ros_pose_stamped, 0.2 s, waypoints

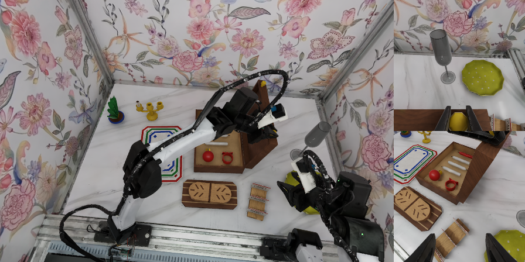R 170 -231 241, 67 46 -58, 57 -82 1, 56. L 319 -191 276, 6 -90 -44, -100 -7 0, 17. Camera -101 41 899, 54 4 -84, 9 -100 2
right_pose: {position: {x: 0.1699, y: -0.2310, z: 0.2410}, orientation: {x: -0.848, y: -0.269, z: -0.437, w: 0.135}}
right_gripper: {position: 0.0563}
left_pose: {position: {x: 0.3192, y: -0.1906, z: 0.2764}, orientation: {x: 0.618, y: -0.579, z: 0.387, w: 0.363}}
left_gripper: {position: 0.0170}

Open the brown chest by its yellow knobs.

right_pose: {position: {x: 0.1699, y: -0.2310, z: 0.2408}, orientation: {x: -0.848, y: -0.269, z: -0.437, w: 0.135}}
right_gripper: {position: 0.0565}
left_pose: {position: {x: 0.3192, y: -0.1916, z: 0.2813}, orientation: {x: 0.611, y: -0.580, z: 0.393, w: 0.368}}
left_gripper: {position: 0.0133}
